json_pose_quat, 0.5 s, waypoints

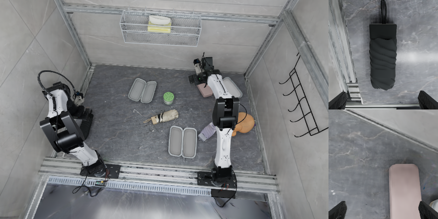R 584 -200 105, 56 16 -81, 40 -91 9, 93. L 241 456 111, -1 -1 -100, 0 -100 1, 93. Camera -180 -24 985, 51 2 -86, 7 -100 2
{"right": {"position": [0.584, -0.200, 0.105], "rotation": [0.020, -0.929, -0.206, -0.308], "gripper": 0.093}, "left": {"position": [0.241, 0.456, 0.111], "rotation": [0.003, 1.000, 0.000, -0.003], "gripper": 0.093}}

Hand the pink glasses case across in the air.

{"right": {"position": [0.602, -0.239, 0.092], "rotation": [0.015, -0.930, -0.210, -0.301]}, "left": {"gripper": 0.092}}
